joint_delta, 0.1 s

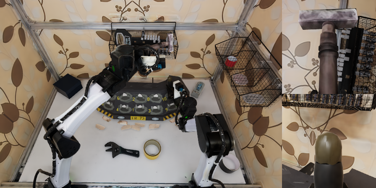R joints 5 107 44 71 -17 -4, 483 -207 211, 91 38 14, 37 -92 10, 24. L joints -44 117 132 -18 -15 79, 457 -78 463, 87 -48 -4, -12 -13 -98, 21. Camera -133 -55 881, 64 1 -77, 1 -100 0

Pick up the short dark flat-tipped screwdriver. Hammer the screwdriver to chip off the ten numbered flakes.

R500500499495500501476 L503507503490508496479
